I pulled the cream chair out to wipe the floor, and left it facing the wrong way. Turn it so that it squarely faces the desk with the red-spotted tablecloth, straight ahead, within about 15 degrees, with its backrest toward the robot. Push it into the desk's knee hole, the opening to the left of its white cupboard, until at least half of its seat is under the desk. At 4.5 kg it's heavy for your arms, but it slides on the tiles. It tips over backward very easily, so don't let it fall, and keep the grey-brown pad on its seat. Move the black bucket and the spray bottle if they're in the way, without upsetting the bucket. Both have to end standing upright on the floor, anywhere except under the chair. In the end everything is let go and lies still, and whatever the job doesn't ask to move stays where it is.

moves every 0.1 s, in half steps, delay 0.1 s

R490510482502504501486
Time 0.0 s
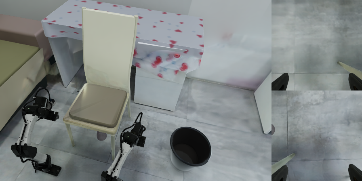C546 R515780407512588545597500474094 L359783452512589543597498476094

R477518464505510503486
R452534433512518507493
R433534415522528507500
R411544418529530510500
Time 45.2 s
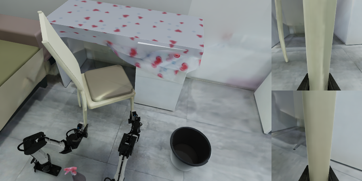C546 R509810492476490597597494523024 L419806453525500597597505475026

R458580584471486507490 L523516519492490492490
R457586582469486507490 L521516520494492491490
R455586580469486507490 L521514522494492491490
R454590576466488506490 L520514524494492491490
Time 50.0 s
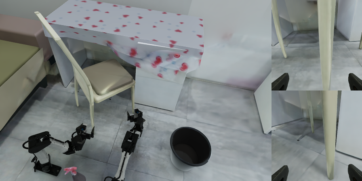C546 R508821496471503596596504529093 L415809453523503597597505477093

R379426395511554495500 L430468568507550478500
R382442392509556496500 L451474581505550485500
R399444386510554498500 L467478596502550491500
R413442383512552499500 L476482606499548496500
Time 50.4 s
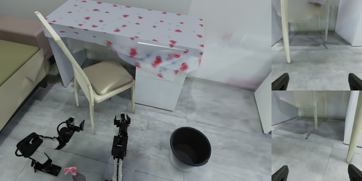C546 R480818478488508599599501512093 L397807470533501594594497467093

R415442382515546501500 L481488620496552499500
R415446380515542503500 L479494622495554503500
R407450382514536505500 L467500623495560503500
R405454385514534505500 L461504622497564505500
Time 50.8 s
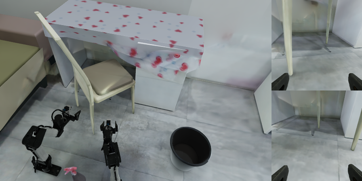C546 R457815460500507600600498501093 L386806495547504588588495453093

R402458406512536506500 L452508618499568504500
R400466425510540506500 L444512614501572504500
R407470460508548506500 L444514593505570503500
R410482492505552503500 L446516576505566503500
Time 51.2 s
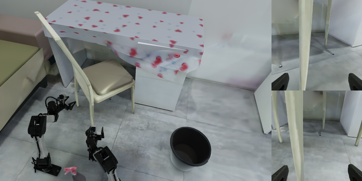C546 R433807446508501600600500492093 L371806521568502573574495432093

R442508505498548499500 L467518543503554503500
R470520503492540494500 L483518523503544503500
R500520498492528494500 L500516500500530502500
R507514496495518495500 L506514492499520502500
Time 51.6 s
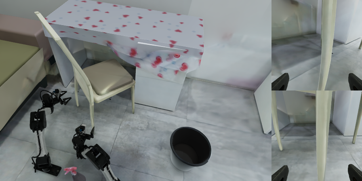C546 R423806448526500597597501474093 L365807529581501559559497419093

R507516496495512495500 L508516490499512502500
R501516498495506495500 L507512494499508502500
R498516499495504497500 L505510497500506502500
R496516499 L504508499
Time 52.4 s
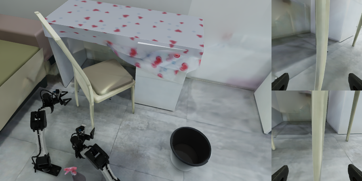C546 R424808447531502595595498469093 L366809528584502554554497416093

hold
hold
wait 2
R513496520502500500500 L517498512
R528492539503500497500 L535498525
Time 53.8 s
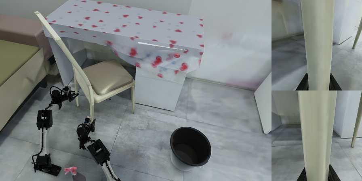C546 R430807465530500595595501470026 L383809537587502550550498413024

R510506506499500494475 L493502514498490500477
R510506506499500494475 L493502514498490500477
R510506506499500494475 L493502514498490500477
R510506506 L491502514498490500490
R509506504 L491502514498490500490
R509506504 L491502514498490500490
R509504504 L491502514498490500490
R509506504 L491502514498490500490
R509506504 L491502514498490500490
R509506504 L493502514498490500490
R509506504 L493502514498490500490
R509506504 L481502508498490500490
R509508504 L470506505498490500490
R509510504 L454506496498490500490
R510514506 L436506488498488499490
R510516506 L417506480498488499490
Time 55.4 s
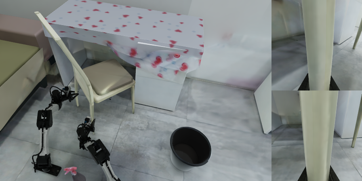C546 R430807465530500595595501470026 L383809537587501550550498413024

R510516508499498496490 L397504473498486500490
R512518509 L389502466496486501490
R515516511497498497490 L385498463496488501490
R520520514497498497490 L386502461496486501490
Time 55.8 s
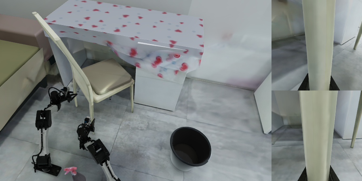C546 R429807465527499596596501473026 L379809535584501555555498416024

R523516517497496497490 L388504458496486501490
R532516521 L390504458498486499490
R537514528497498497490 L370500452498480499490
R542518538497494497490 L378502451498476500490
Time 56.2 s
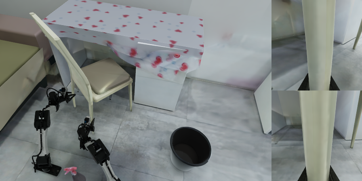C546 R428807466523498597597501477026 L374809533581501559559498419024

R545516545495494497490 L392502461496480501490
R555520551495494497490 L402502467498474500490
R561518558495492497490 L424502473498470500490
R574524569495496497490 L459506491498476500490
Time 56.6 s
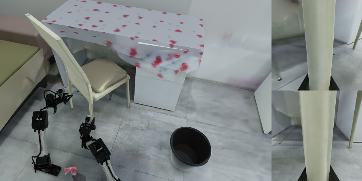C546 R428807470515497599599502485026 L368809531575502566566498425024

R585528573493502497490 L494508508498480500490
R590528578493506497490 L509506521498482500490
R594524585491506496490 L521504530498484500490
R601524587491508496490 L528504539498484500490
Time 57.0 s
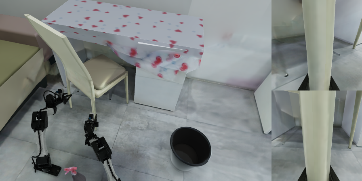C546 R433807478508496600600502492026 L368809534569502572572498431024

R605524588489510496490 L537504543500488500490
R606528584489510496490 L543508543500488500490
R607528582489510496490 L547506542500490500490
R609530579489512496490 L560508548500492500490
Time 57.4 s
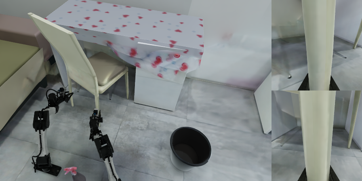C546 R438807488503496600600501497026 L369809539564502576576498436024

R616534582489512496490 L561508551500490500490
R619538577489510496490 L562514539498490500490
R617536571489510496490 L559512533498490500490
R625536569487514497490 L560510527498490500490
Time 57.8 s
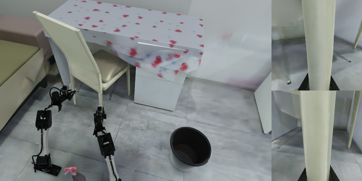C546 R443807495501495600600501500026 L373809545563502578578498437024

R623536576487510497490 L561514533498488500490
R625538567487510497490 L579512529498490500490
R631538568487512497490 L577510529498488500490
R635542569487510497490 L595510527498488500490
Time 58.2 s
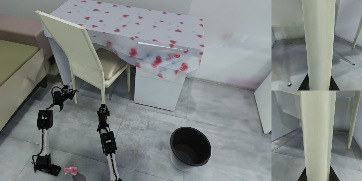C546 R449807504493494600600501507026 L375809548558502581581497442025

R626542555485516497490 L578508525498490500490
R626546549485514497490 L575514513498490500490
R622546548485514497490 L579512506498490500490
R631548558485508497490 L576516507499486502490
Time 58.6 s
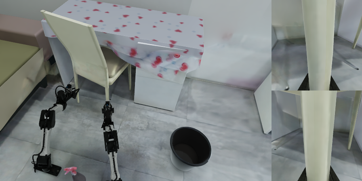C546 R456807511488494599599500512026 L381809552553502585585498447024

R638550562483506498490 L579514506498484500490
R637554560483504498490 L579518502498484500490
R633554557483504498490 L576520499498484500490
R628556556483504496490 L573520495499484502490
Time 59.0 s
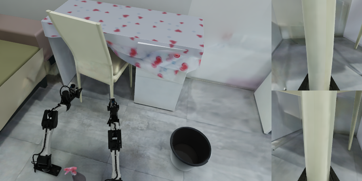C546 R465807519480493598598500520026 L387809554543502590590498457024

R633562551481510496490 L562524494499490502490
R626562555481504496490 L570524492498490500490
R621568544481508496490 L570526490498492500490
R615570543481508496490 L566530491499494502490
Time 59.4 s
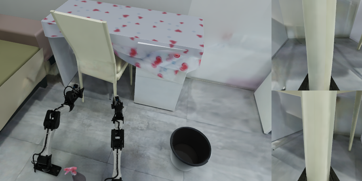C546 R471807525472492596596500528026 L391809554534502594594498466024

R607568535481512496490 L559530490
R603568529478514495490 L557528489497498503490
R601572528478514495490 L557532489
R599576528478514495490 L555536489497500503490
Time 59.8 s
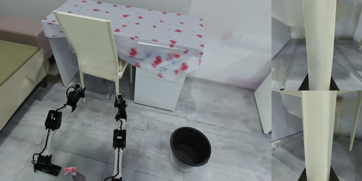C546 R475807529467492594594500533026 L393809555529501596596498471024

R599574526478516495490 L555536489497500503490
R596578523478516495490 L553538488
R596582523478516495490 L553542488495502503490
R593582519478518495490 L551540488495502503490
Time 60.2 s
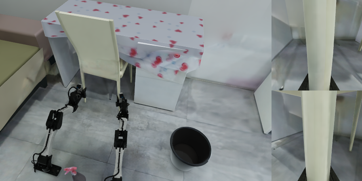C546 R477807531464492593593500536026 L395809555526500597597498474024

R593582519478518495490 L551540488495502503490
R593586519478518495490 L551540488493502504490
R590586518478518495490 L551540488493504504490
R588584514478520495490 L549540489493506504490
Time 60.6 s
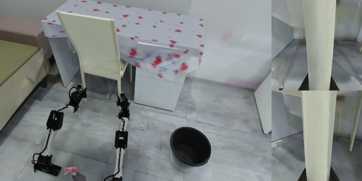C546 R479807533462492592593500538026 L396809555524500597597498476024

R585588513478520495490 L546542487493506504490
R585588513478522495490 L546542487493506504490
R500500500500500500490 L500500500500500500490
L500500500
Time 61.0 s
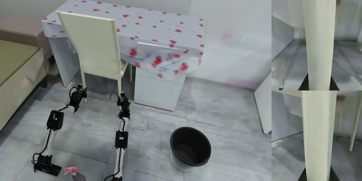C546 R479807533462492592592500538026 L396809555523500597597498477024

R506504501 L501502498
R508504500 L503500495
R506504501 L501500494
R508504500 L500500492
R508504500 L500500492
R508504500 L500500492
R506504501 L500500492
R506504501 L500500492
R506504501 L500502492
R506504501 L500500492
R506504501 L500500492
R506504501 L500502492
R506504501 L500502492
R504504501 L500500492
R504504501 L500502492
R504504501 L500502492
R504504501 L500500492
R504504501 L500502492
R504504501 L500500492
R504504501 L500500492
R504504501 L500502492
R504504501 L500502492
R504504501 L500500492
R504504501 L500502492
R504504501 L500500492
R504504501 L500502492
R504502501 L500500492
R504502501500500500535 L502500491500500500537
R504504501500500500535 L500500492500500500537
R502502501500500500528 L501498494500500500529
R482496500 L496478499
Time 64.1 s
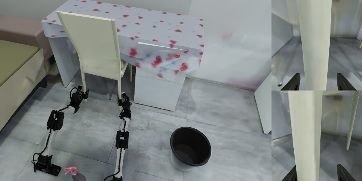C546 R483808533464493593593500536059 L398813554524503597597499476059

R471492499 L490470500507498496500
R473492498 L490472500507498496500
R475492500 L490472500508498498500
R488494491500498502534 L490474492506498499535
R494496483500498502534 L490474482505500497535
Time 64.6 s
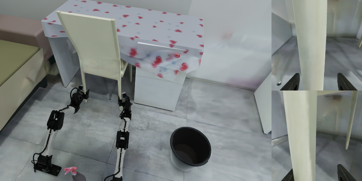C546 R483809533464493593593500536076 L398813553524503597597499476076

R504496462500498502517 L487474460508500498518
R511454442511496502500 L482460442509500496500
R517386416527496500500 L480442423513500495500
R518328403541496499500 L475426411517500494500
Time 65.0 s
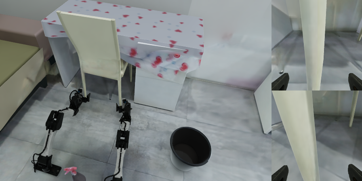C546 R483833526465511593594509534093 L395819545524509597597499476093

R518300393547496497500 L471414404519500494500
R511302387547494497500 L471412402519500494500
R496328402541492499500 L477418419519500494500
R487354419534490498500 L482428439517498494500
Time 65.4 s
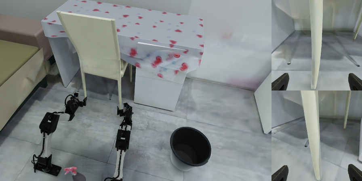C546 R487820511468505594595506532093 L391812528524507597597499476093

R486378448531490499500 L488446468515498494500
R488396466527490500500 L492464485511500495500
R491402478524490498500 L497472495509500496500
R489406480522490499500 L497474497508500498500
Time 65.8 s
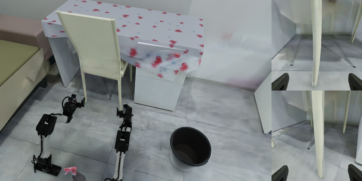C546 R487816507467502594594504533093 L390809525524503597597499476093

R489408480522490499500 L497476497506500499500
R491408479522490499500 L498474499506500499500
R494412481520492499500 L500476498506500499500
R497428486516494500500 L500480498
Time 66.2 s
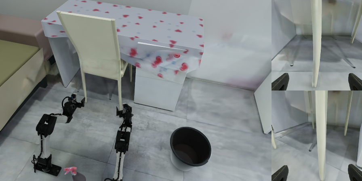C546 R486810505464497593593502536093 L390807525524502597597499476093

R498458492511498502500 L500486498
R497494497 L498494500
R499516502
R499520502
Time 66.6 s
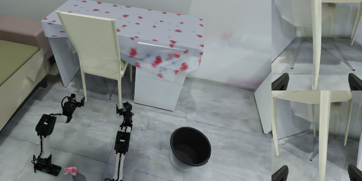C546 R486802504463490592593500537093 L390805524524500597597499476093

R499518504
R501516504
R501516504
R500516502
R501516504
R500516502
R500514502
R500514502
R499514502
R499514502
R500514502
R500512502
R500512502
R500510502
R502510501
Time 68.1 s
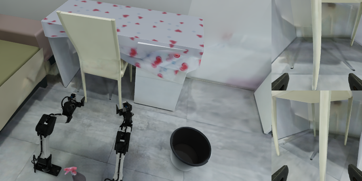C546 R486803504463491592593500537093 L390805524524500597597499476093

R502508501
R500508502
R500506502
R500504502
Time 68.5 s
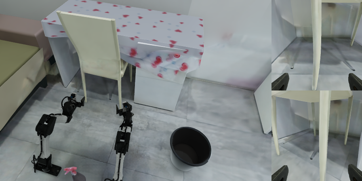C546 R486804504463492593593500537093 L390805524524500597597499476093

hold
hold
hold
hold
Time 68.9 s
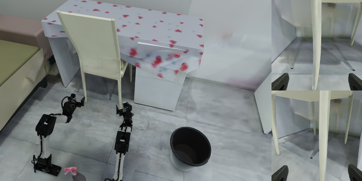C546 R486804504463492593593501537093 L390805524524500597597499476093

hold
hold
hold
hold
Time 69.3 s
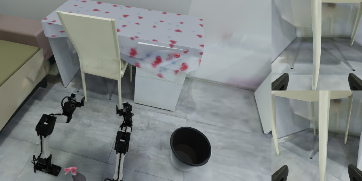C546 R486804504463492593593501537093 L390805524524500597597499476093

hold
hold
hold
hold
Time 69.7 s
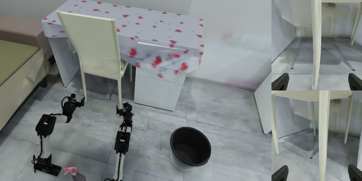C546 R486804504463492593593501537093 L390805524524500597597499476093

hold
hold
hold
hold
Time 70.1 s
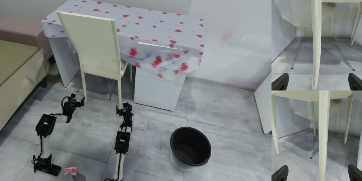C546 R486804504463492593593501537093 L390805524524500597597499476093

done
